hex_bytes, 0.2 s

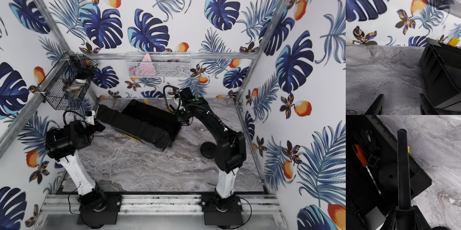R 40 697 547, -28 87 41, 90 9 43, 24. L -465 812 614, 44 19 88, 88 -27 -38, 50. Camera 894, 0 78 63, 100 0 0

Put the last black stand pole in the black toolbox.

98C7489269AB85C600FB1800800800800800800763
